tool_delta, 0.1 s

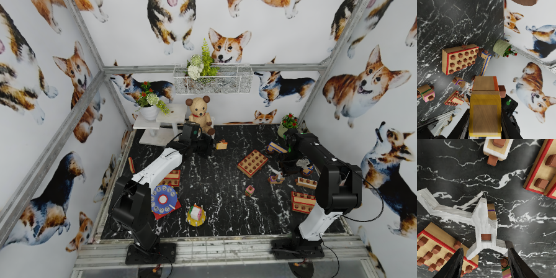R 371 781 462, -1 100 1, 4 1 -100, 52. L 39 649 522, 75 51 43, 19 -78 59, 31. Camera 884, 0 76 65, 100 0 0

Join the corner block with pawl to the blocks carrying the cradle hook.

R502501500500502500499 L500500500500500500469
